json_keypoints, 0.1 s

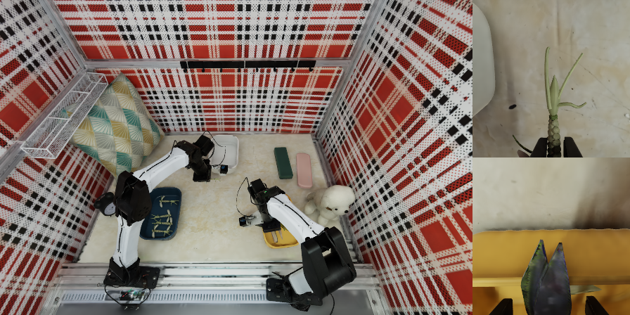R 228 -217 71, 6 -19 -98, 97 22 2, 51. L 405 72 91, 10 -20 -98, -99 -6 -9, 11. Camera -72 -103 892, 61 5 -79, 8 -100 0
{"right": {"points": [220.3, -194.5, 188.3, 192.8, -225.1, 70.1, 262.4, -209.2, 71.3]}, "left": {"points": [392.6, 95.1, 208.2, 389.4, 70.7, 89.8, 419.9, 72.4, 92.6]}}

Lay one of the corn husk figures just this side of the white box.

{"right": {"points": [220.2, -194.5, 188.1, 193.3, -225.0, 69.9, 261.8, -209.3, 71.1]}, "left": {"points": [422.5, 49.6, 171.6, 419.9, 26.5, 53.0, 447.8, 28.0, 55.5]}}
